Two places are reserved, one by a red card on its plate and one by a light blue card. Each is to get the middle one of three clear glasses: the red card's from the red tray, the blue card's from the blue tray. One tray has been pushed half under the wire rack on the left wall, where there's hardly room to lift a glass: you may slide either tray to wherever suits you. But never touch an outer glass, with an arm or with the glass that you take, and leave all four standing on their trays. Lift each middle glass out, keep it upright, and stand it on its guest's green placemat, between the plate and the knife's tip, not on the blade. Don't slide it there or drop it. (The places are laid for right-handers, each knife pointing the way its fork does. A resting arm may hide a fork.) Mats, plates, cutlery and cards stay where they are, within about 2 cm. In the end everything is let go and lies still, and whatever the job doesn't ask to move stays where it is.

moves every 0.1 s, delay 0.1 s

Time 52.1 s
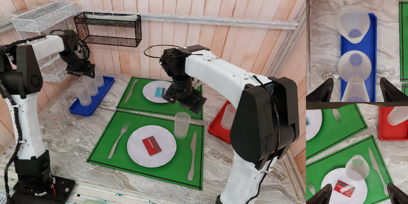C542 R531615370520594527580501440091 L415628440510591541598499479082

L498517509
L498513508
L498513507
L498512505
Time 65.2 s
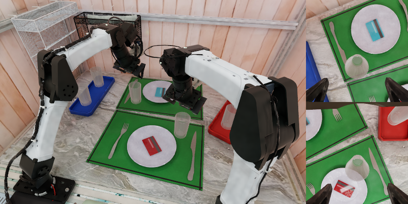C542 R531615370520594527580501440091 L478615426522591536585500447092

done
